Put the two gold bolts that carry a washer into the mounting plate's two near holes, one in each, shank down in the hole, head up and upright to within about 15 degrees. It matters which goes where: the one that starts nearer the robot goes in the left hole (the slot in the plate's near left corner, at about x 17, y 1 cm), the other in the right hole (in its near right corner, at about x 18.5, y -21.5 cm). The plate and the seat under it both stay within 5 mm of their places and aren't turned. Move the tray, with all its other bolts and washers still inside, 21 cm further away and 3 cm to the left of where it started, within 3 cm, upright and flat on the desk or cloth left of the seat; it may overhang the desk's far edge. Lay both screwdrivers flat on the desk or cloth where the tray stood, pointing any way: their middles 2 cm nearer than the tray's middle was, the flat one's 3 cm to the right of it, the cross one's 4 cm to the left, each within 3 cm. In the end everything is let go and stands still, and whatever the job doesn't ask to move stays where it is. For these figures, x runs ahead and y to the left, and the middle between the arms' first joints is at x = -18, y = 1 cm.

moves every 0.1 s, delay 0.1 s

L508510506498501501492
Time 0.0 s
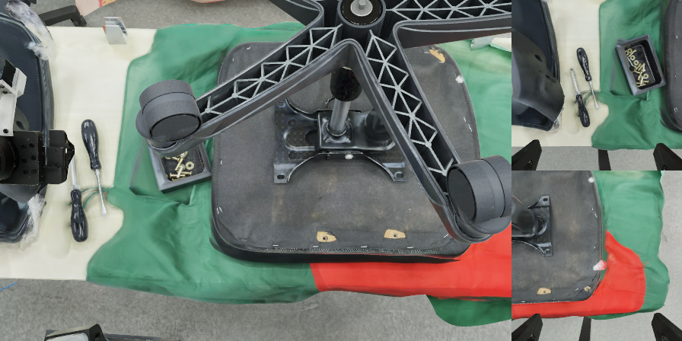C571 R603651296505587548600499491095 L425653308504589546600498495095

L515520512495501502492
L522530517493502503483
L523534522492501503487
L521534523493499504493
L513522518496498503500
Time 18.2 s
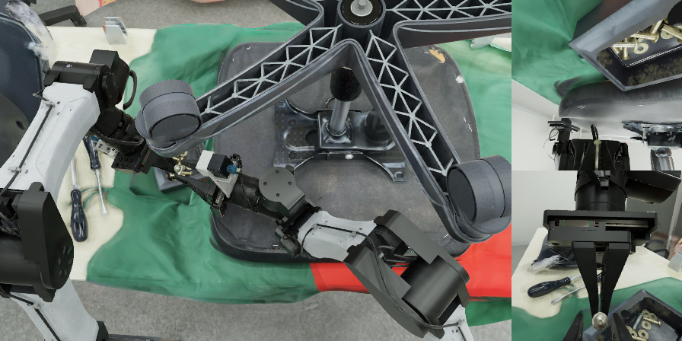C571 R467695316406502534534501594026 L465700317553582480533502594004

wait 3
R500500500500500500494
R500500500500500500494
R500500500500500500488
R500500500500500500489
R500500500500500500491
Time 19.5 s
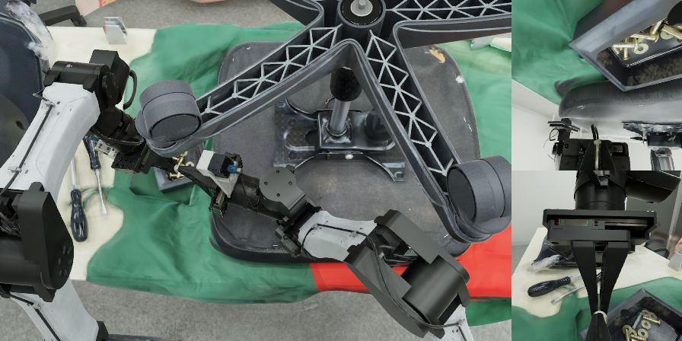C571 R467695316406502534534501594000 L465700317553582480533502594004

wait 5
R500500500500500500522
R500500500500500500522
R500500500500500500514
hold
hold
hold
R498502501
R497504501
R496505501
R495506501
R495506501
R495506501
R495506502
R495506502
R496507503
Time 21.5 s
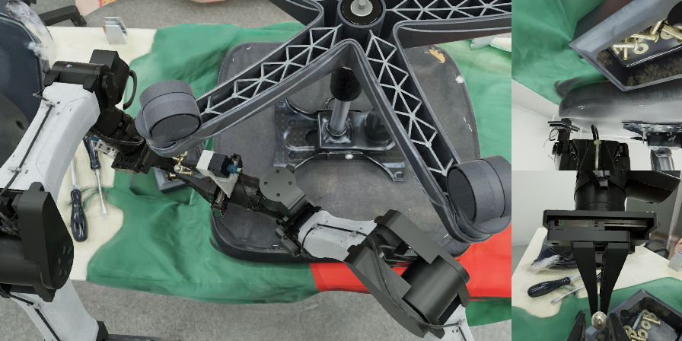C571 R467694316406502534534500594022 L465700317553582480533502594004

R498507502
R499505501
hold
hold
hold
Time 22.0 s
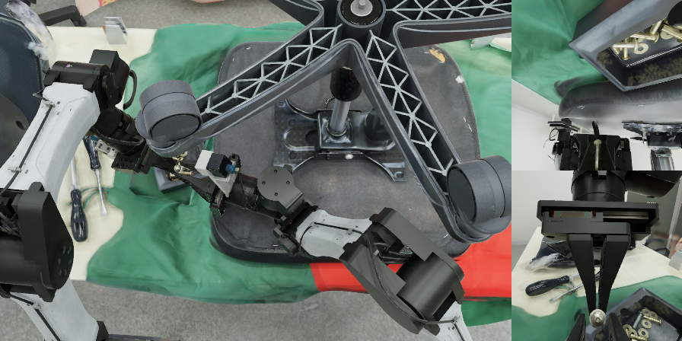C571 R467696317406502534534501594022 L465700317553582480533502594004

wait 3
R499500500
R498501501
R498501501
hold
hold
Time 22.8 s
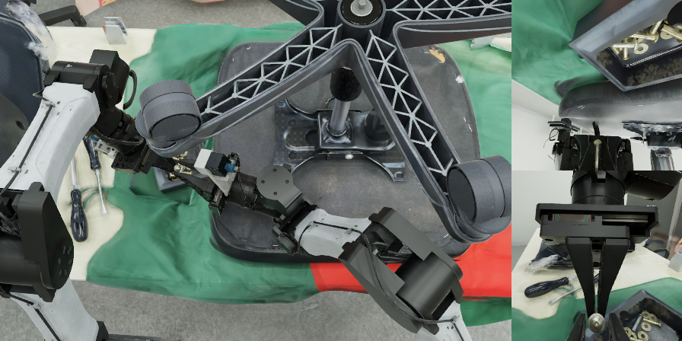C571 R466696317406502534534500594022 L465700317553582480533502594004

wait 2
R500501499499500500494
R500501499499500500494
R500501499499500500489
R500501499500500500491
R500501500500500500493
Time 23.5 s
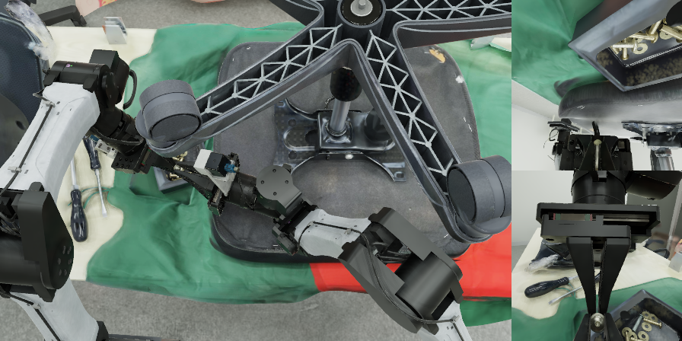C571 R466696317406502533533500594013 L465700317553582480533502594004

R500501500500500500493
R500501500500500500495
R500501500500500500504
hold
hold
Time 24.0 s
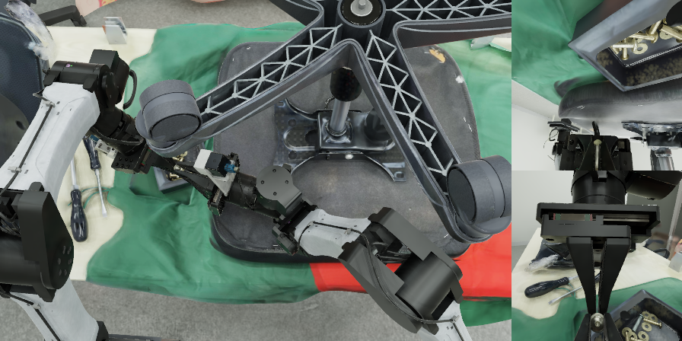C571 R466696317406502533533500594013 L465700317553582480533502594004

hold
hold
L501500500500500500515
L500500500500500500515
L500500500500500500511
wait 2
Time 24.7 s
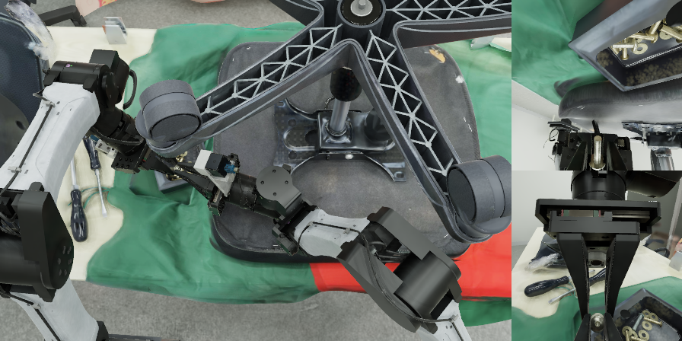C571 R466697317406502533533500594013 L465700317553582480533502594018

hold
R508496497 L495503502
R516493493 L489505504
R530490489499502499500 L487507507502504502500
R539480486500504500500 L488509509504509505500
R532468492503504503500 L493507507505509505500
R534465495504508503500 L497506505506512507500
R538473495502513500500 L499505503506514508500
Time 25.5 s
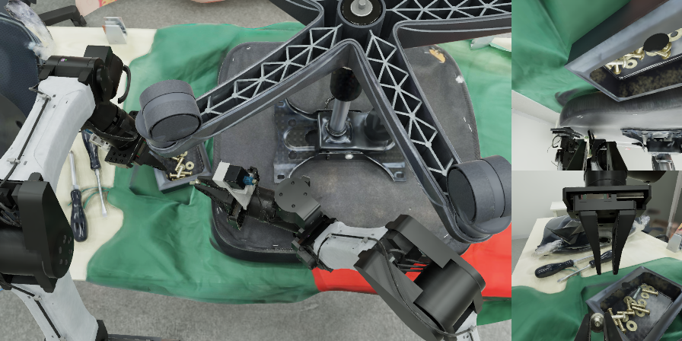C571 R476699312407508535536503593013 L460702320550584480537500593018

R538482493500514498500 L500505505506514508500
R541482495499517497500 L503506504507516509500
R543485496498519496500 L502507503507517510500
R542491496497518495500 L501506503506516510500
R543493496496519495500 L501506505507517510500
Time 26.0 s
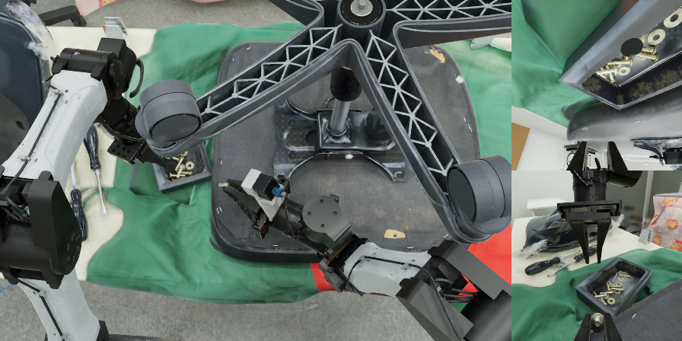C571 R488695309414512549550503587013 L461703322540590480550497587018

R546495496496520494500 L500507506507517511500
R542498494495518494500 L500507505506516510500
R543497493494519495500 L500507505507517510500
R545498493493520495500 L500507505507519510500
R539502493493517495500 L500507505506516508500
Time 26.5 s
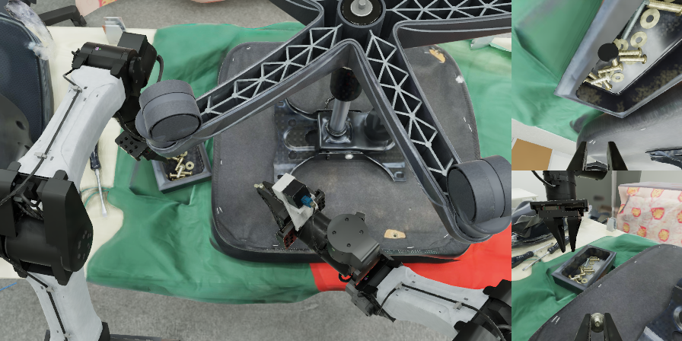C571 R504692307428519567568502573013 L462704324526595481565497576018

R541503493492519495500 L501508507506518508500
R544505493491521494500 L501509507507520509500
R537506492492517495500 L501507506506517507500
R539505494491519496500 L501508506506519507500
R542507495489521495500 L501509509506521508500
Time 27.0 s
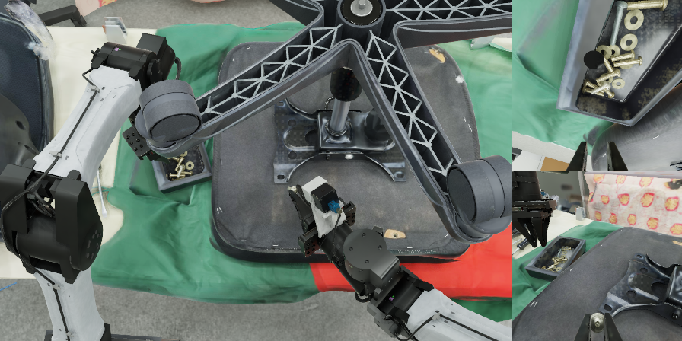C571 R518690306447528580584503554013 L462706325513597482580500559018

R547508494487524495500 L502511510507524508500
R549505495487526496500 L503512510506527508500
R548504496487527497500 L503512508506528507500
R547501498487528497500 L502513509505528507500
R548499498487528498500 L502513509505529506500
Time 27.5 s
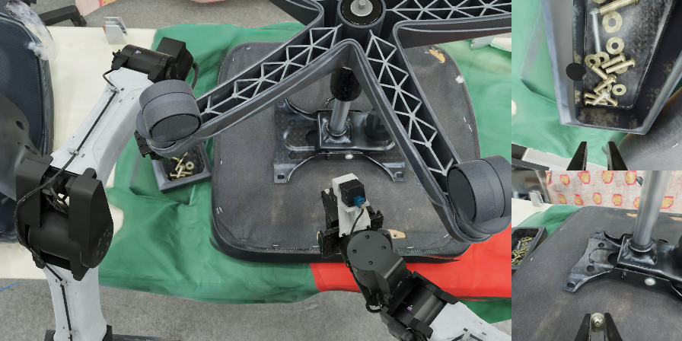C571 R533692305472542586596504529013 L463709326501599483593505535018

R549498497488528498500 L502514509504529506500
R551499496487529498500 L502515509504530506500
R553499495487529497500 L503515508504530506500
R552499497487529498500 L503516508503530506500
R551501497487529498500 L502517506503530506500
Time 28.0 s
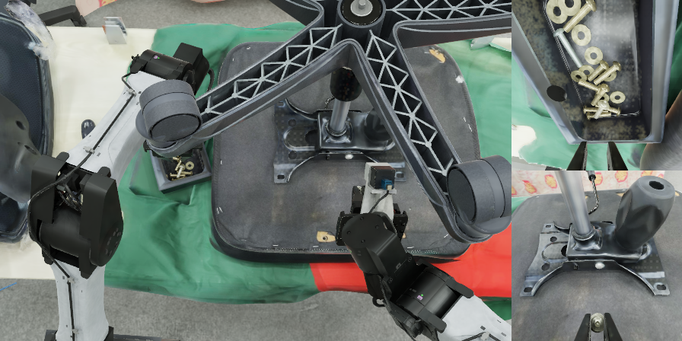C571 R547690306500555584600505497013 L464713327491599487599510503018

R548504502486528498500 L502519505502530507500
R544506506485528499500 L502519505502530507500
R540505512486527501500 L502514506502522505500
R536504514487525502500 L501510506502514504500
R527504507490518502500 L500507506503508502500
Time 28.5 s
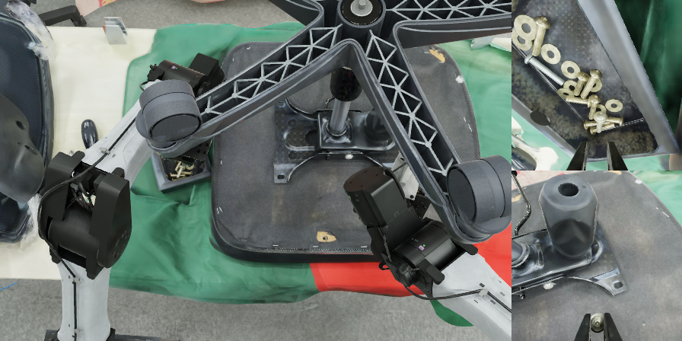C571 R561690313526567569593502463013 L465717327482598491595515473018

R521509502492513501500 L500507505502505502500
R516513499493509501500 L501507504502503502500
R513513500494507501500 L501506503502503502500
R512511501496505501500 L501505502502502501500
R508508500498503501500 L501504501
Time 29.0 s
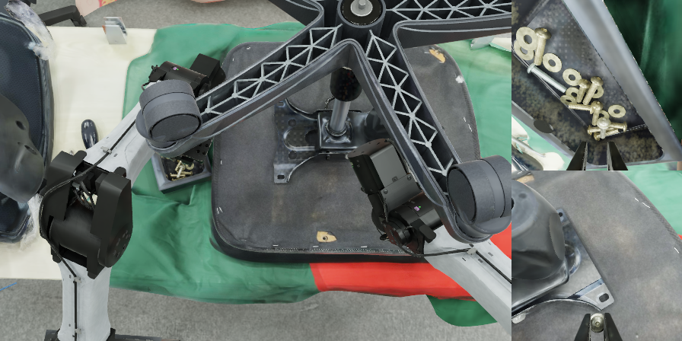C571 R567695317535573559587499450013 L464718328481598493594516469018

R507507500 L501502501
R506509500
R507511499
R508514497
R507512496497501500500
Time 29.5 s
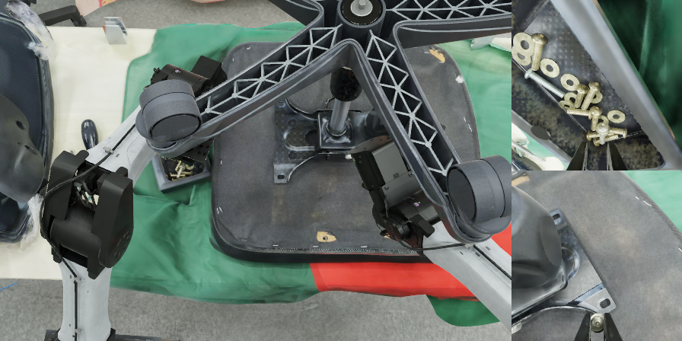C571 R568697318535573559586501448013 L464719329480598494593517468018

R507509496
R506506496
R506505495
R506505495
R506505495
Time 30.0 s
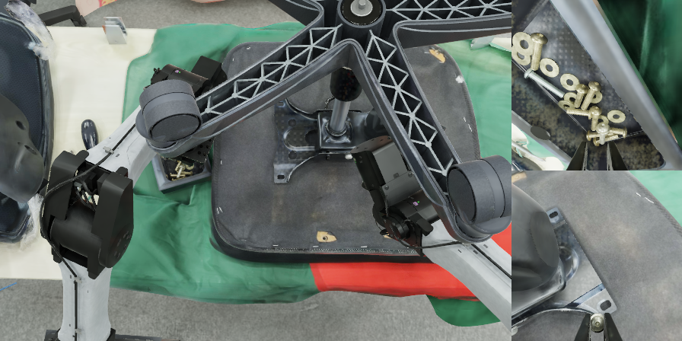C571 R568698319534573559585502448013 L464719329480598494593517468018

R505505495
R504503496
R502501497
R501500498
R501500498
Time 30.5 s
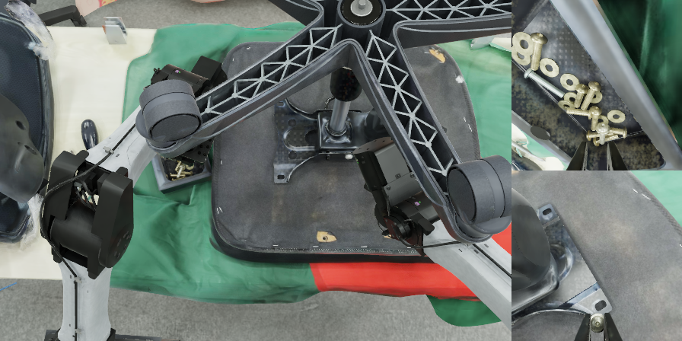C571 R569699318535574557585500448013 L464719329480598494593517468018

R501500498
hold
hold
hold
hold
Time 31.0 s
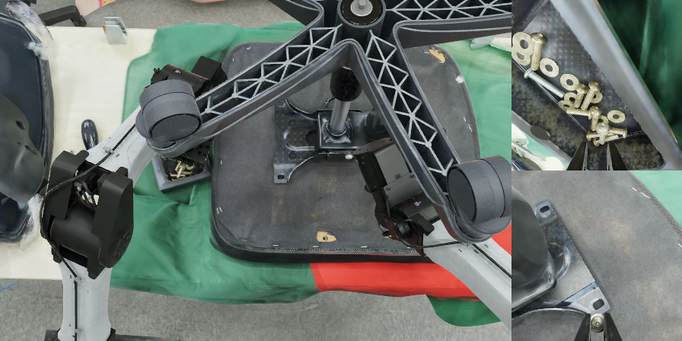C571 R570700318535575556585499448013 L464719329480598494593517468018

hold
R503503503 L500503499
R506507506 L500506499
R507508508 L501508500
R503507508 L502509503
R498506507 L503510504
R497507506 L503512503
R497507505 L503512503
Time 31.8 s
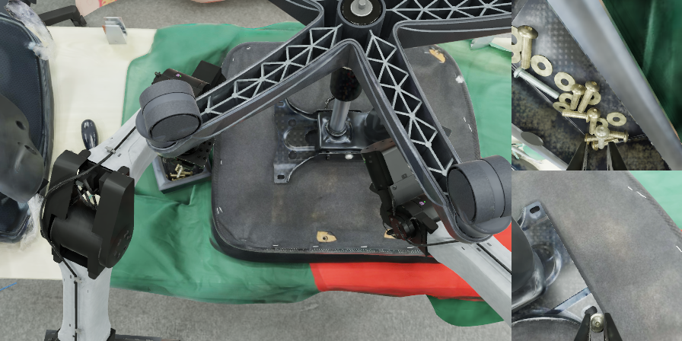C571 R572702318536575556585499447013 L464721328480598493593517468018

R497508505 L502513503
R497508505 L502513502
R497508505 L501512502
R498506505 L502509502
R498505504 L502506504
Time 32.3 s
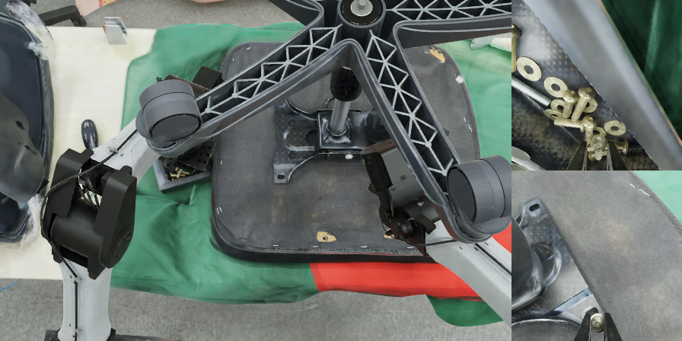C571 R572703318536574556585499448013 L464724327480598493593517468018

R498504504 L502505503
R498504504 L502505503
R498504503 L502505503
R499502502 L501505502
L501504501
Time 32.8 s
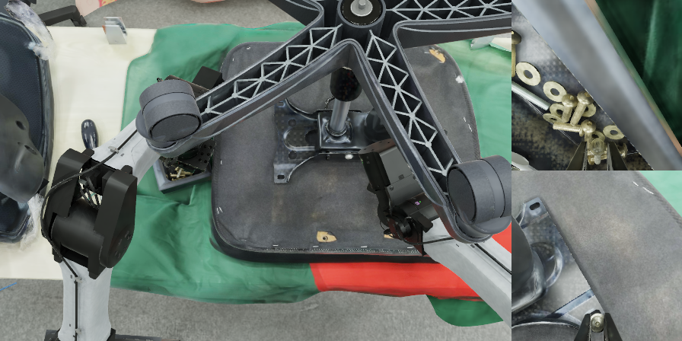C571 R572704319535574557585499448013 L464725327480598494593517468018

L501502501
hold
hold
R500502500 L501501501501500500494
R499503500 L501501501501500500494
R499505500 L501501500501500500491
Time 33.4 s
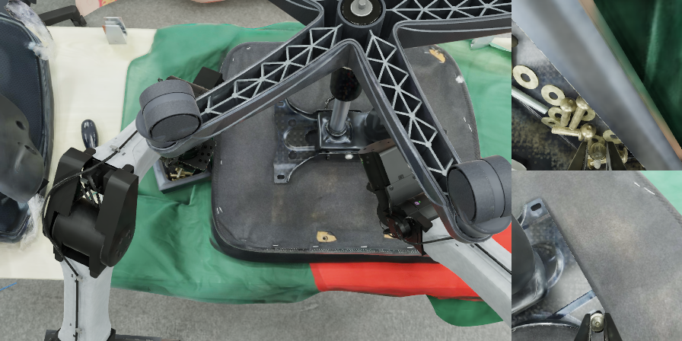C571 R571705319535574557585500448013 L464725328480598494593517468016

R500506500 L501501500500500499492
R500507500 L500501500500500499493
R499507501 L500501500500500499495
R499505501 L500501500500500500495
R500503501 L499501500500500500504
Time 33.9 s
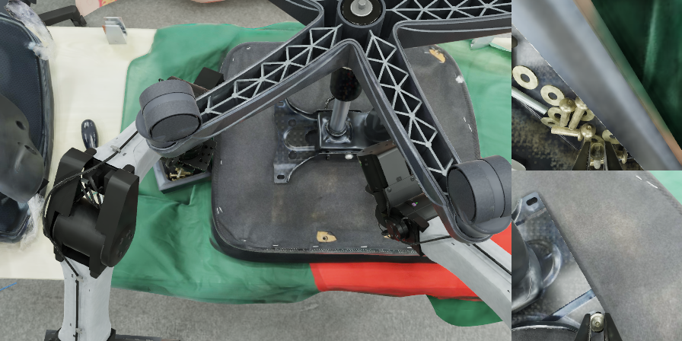C571 R571707319535574557585499448013 L464725328480598495593518467013

L499500499
hold
hold
hold
R500500500500500499514 L500492504
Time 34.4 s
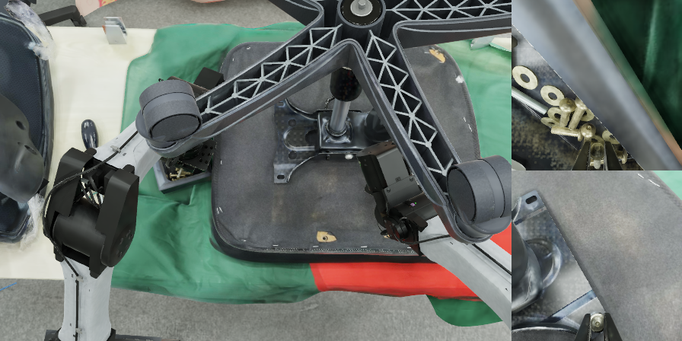C571 R571708319535574557585500448013 L464725328480598495593518467013

R500500500500500499512 L500484509
R500494498500500500508 L502470513
R500488496 L502456512501501499500
R499487495 L500457506
R500478489500496500500 L500463497502504497500
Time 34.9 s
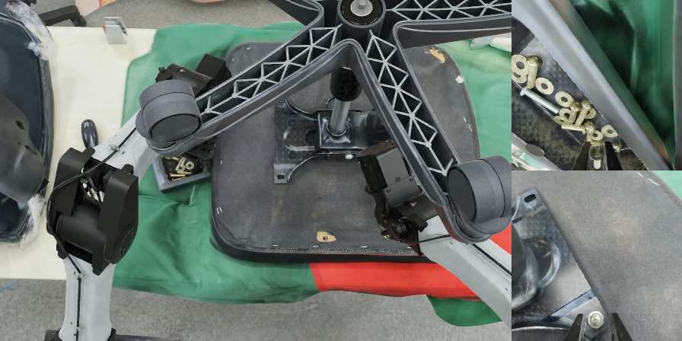C571 R572708319536575556585499448025 L467719332482598498593517468013

R500469485502493500500 L502467492505506493500
R502466478502486501500 L506467490511509488500
R503472472500480500500 L513463496518511483500
R503480468497475500500 L518462502522512480500
R503483468497472499500 L522465507524512479500
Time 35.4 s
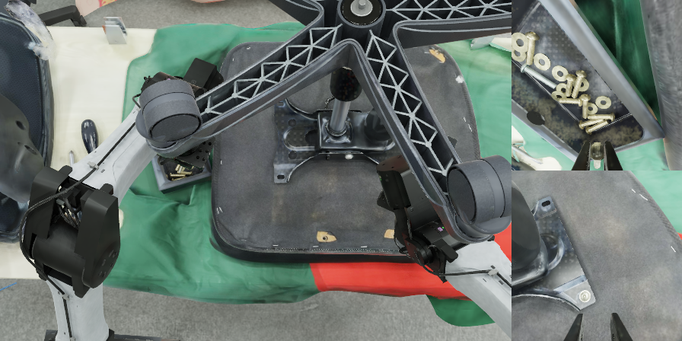C571 R573698312527573562591501459025 L467714326490599503592510463013

R501484469497470499500 L523468509524513479500
R499484468497469499500 L524469509524513479500
R495490478497476499500 L526468510525513478500
R493497487497484500500 L528466510525513478500
R492503493496490500500 L530465510526513477500
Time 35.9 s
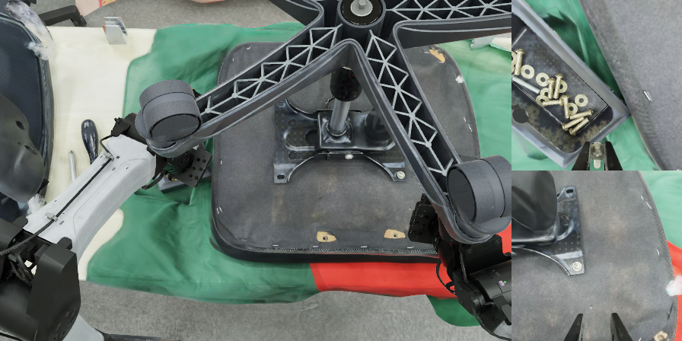C571 R576692302509573567599500487025 L472710322513596523588499453013

R494503495497494500500 L531464511526513477500
R497501497498496500500 L533463510527514477500
R498500497 L536462510528514477500
R498499498 L539461510528514477500
R499498499 L541460510528514476500
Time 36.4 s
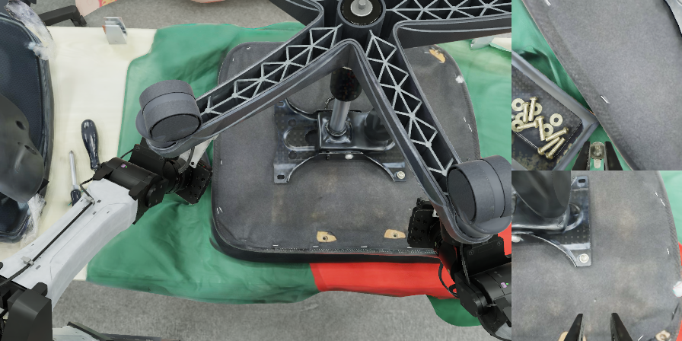C571 R574693301505576565600499494025 L479708320537584539581492441013

R500498500 L542459510529514476500
R500497501 L543458510529514475500
R500497501 L544456509530514475500
R500497501 L546454509531513474500
R500497501 L546454509530513474500
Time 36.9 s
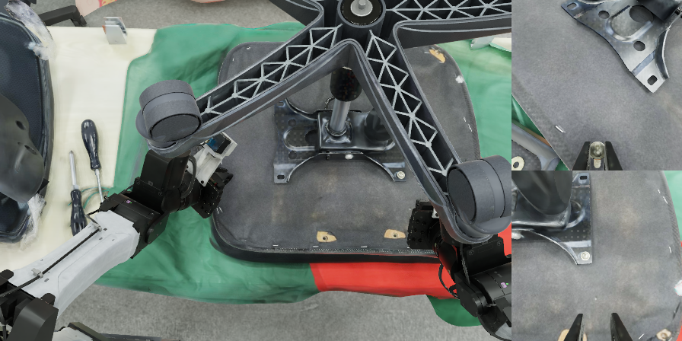C571 R574693301504576565600499495025 L490708318560564548569489428013

R500497501 L545458508529512474500
R500497501 L534460509523509479500
R500498501 L531459508522507480500
R500498501 L529457508521507481500
L528463505520507482500
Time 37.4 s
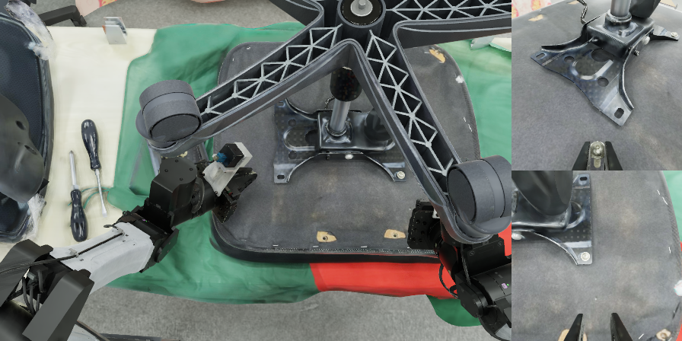C571 R574693301504576565600499495025 L501706317575543551559492420013

L521468504515505486500
L517471504513503489500
L516471505511502491500
L515477505510502492500
L514481506508501494500
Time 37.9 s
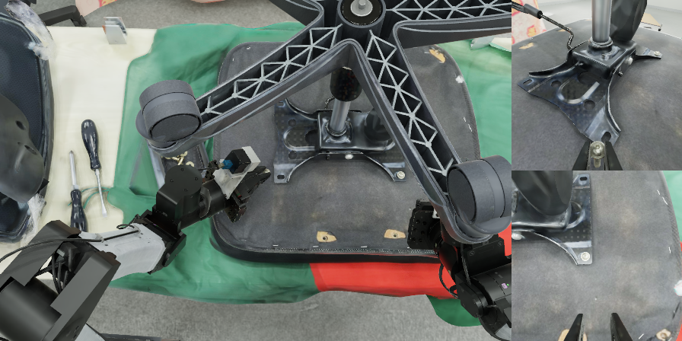C571 R574693301504576565600499495025 L507703318581529550554495416013

L513482507508500494500
L514480508508500494500
L512478509508499494500
L510476510508499494500
L508474511508499494500
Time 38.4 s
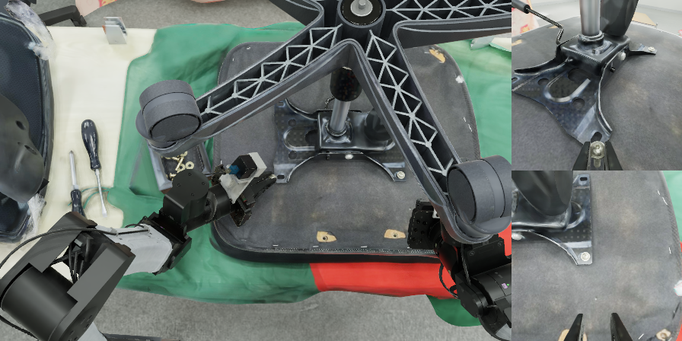C571 R574693301504576565600499495025 L510706316583529548551495414013

L508474511508499494500
L507475511507499494500
L507475511507499494500
L506479510506499495500
L504486506504499497500
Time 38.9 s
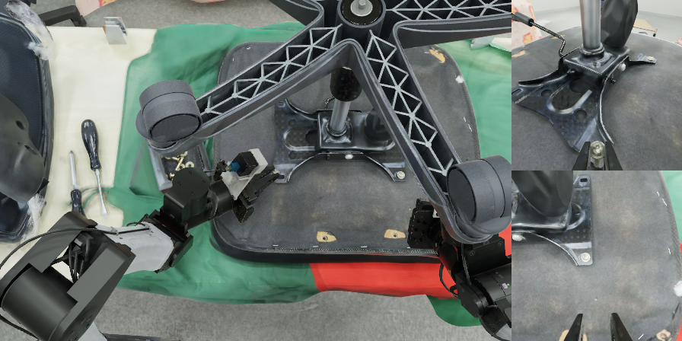C571 R574692301504576565600499495025 L511702318584524549552497414013

L501493503
L500498501
hold
hold
L504504498
L508509498
